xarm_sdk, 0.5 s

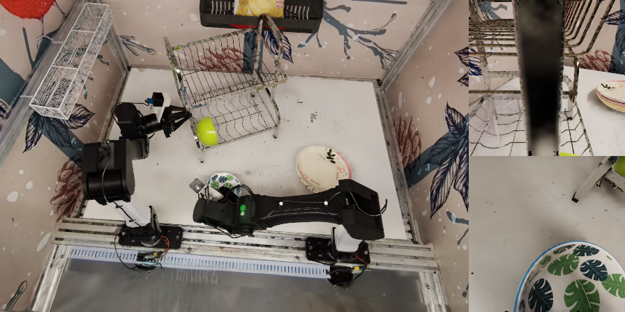R 113 104 123, 59 38 -71, 74 -61 28, 37. L 358 214 215, 43 -90 0, -90 -43 1, 18. Camera -176 32 951, 47 2 -88, 7 -100 1
right.set_servo_cartesian([112.6, 103.6, 123.5, 158.3, -39.8, 64.5])
right.set_gripper_position(350)
left.set_servo_cartesian([357.9, 214.3, 214.8, 104.5, -89.3, 11.2])
left.set_gripper_position(170)

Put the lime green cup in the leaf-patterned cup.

right.set_servo_cartesian([153.3, 92.9, 139.8, 188.9, -42.1, 37.7])
right.set_gripper_position(524)
left.set_servo_cartesian([358.0, 214.4, 214.9, 104.6, -89.3, 11.2])
left.set_gripper_position(0)
